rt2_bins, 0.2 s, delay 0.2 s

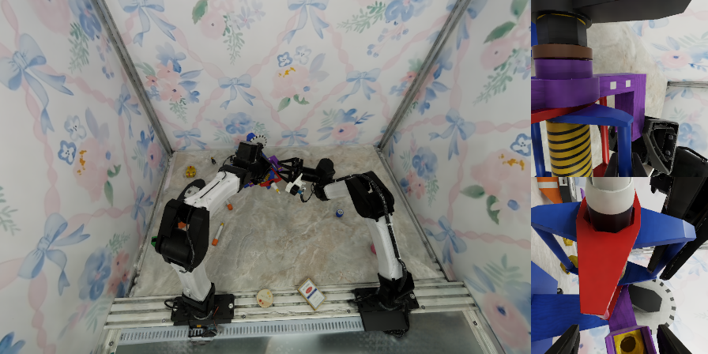R 479 21 155, 21 97 11, 1 -12 99, 58. L 447 70 198, 60 -53 -59, 30 -54 79, 8. Camera -123 113 859, 62 -3 -78, -5 -100 1

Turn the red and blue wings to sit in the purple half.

0 128 128 128 128 128 128 120 128 128 128 128 128 128 243
